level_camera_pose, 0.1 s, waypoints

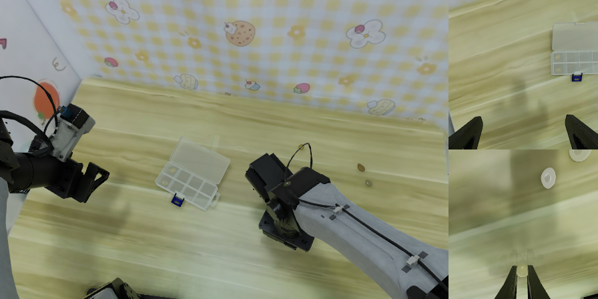R 96 693 111, 5 100 -8, 88 -8 -47, 13. L -297 554 222, 23 88 41, 88 -1 -48, 91. Camera 723, -5 91 41, 100 5 0
R524673278505600492588492453013 L426638306523588541588499452091

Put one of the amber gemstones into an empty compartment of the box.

R514664286500600499588499453000 L426639305523588541588500452092
